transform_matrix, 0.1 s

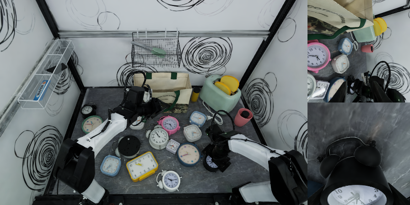R 183 -237 31, -2 0 -100, -79 -62 1, 85. L 370 17 247, 41 -80 -44, -6 -51 86, 41. Camera -126 74 886, 64 -1 -77, -1 -100 0
right matrix: 0.615 -0.788 -0.018 0.183 -0.788 -0.615 0.003 -0.237 -0.013 0.013 -1.000 0.031; gripper: 0.085
left matrix: 0.909 -0.059 0.413 0.370 0.329 -0.506 -0.798 0.017 0.256 0.861 -0.440 0.247; gripper: 0.041

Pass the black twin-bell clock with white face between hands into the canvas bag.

right matrix: 0.647 -0.760 -0.063 0.172 -0.761 -0.648 0.001 -0.238 -0.042 0.047 -0.998 0.071; gripper: 0.071
left matrix: 0.909 -0.059 0.413 0.370 0.329 -0.506 -0.797 0.017 0.255 0.861 -0.440 0.247; gripper: 0.040
